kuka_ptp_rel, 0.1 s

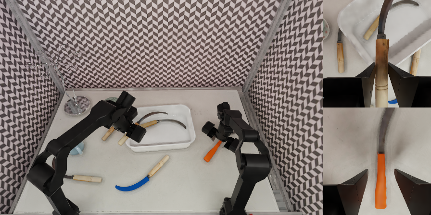R joints -4 108 72 -50 2 37, 348 -333 34, 6 -5 -100, -66 -75 0, 49. L joints -31 102 91 -60 1 1, 345 93 158, 27 -17 -95, -53 -85 0, 19. Camera -110 -53 890, 63 0 -78, 0 -100 -1

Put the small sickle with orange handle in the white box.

R: PTP_REL {A1 -0.05, A2 0.27, A3 -0.32, A4 0.60, A5 -0.07, A6 -0.07}
R: GRIP(47.4)
L: PTP_REL {A1 0.47, A2 7.24, A3 7.64, A4 -1.19, A5 2.82, A6 7.06}
L: GRIP(0.0)
